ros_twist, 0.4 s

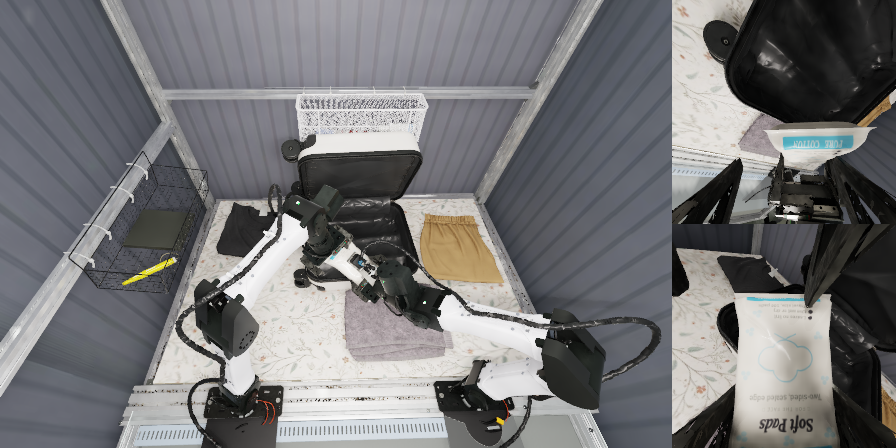R 295 -17 168, 74 46 -48, 65 -66 37, 81. L 307 65 216, 13 -29 -95, 64 -70 30, 92. Camera -120 72 882, 64 -2 -77, -3 -100 1

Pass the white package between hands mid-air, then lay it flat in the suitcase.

right_twist: {linear: {x: 0.088, y: -0.008, z: 0.014}, angular: {x: -0.10, y: 0.31, z: 0.18}}
right_gripper: {position: 0.077}
left_twist: {linear: {x: -0.041, y: 0.136, z: -0.039}, angular: {x: 0.26, y: -0.04, z: -0.20}}
left_gripper: {position: 0.093}
